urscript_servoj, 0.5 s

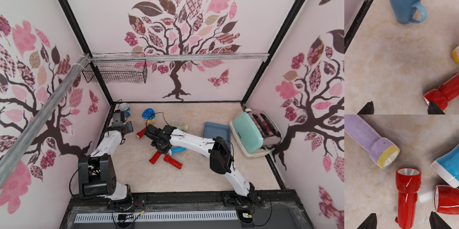R joints 62 132 120 -62 9 93, 270 129 106, 27 15 -95, -51 -81 -28, 59. L joints 5 85 56 -21 -7 -9, 391 362 142, 63 20 -75, 30 -96 0, 58. Camera -125 66 879, 64 -1 -76, -2 -100 0
servoj([1.0785, 2.2960, 2.0868, -1.0874, 0.1629, 1.6254]) # right
rq_move(95) # right
servoj([0.0882, 1.4756, 0.9835, -0.3696, -0.1290, -0.1584]) # left
rq_move(97) # left

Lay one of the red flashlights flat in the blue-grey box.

servoj([1.1092, 2.5508, 2.4983, -1.3588, 0.0233, 1.7471]) # right
rq_move(98) # right
servoj([0.0975, 1.4941, 1.0435, -0.4496, -0.1315, -0.1728]) # left
rq_move(98) # left
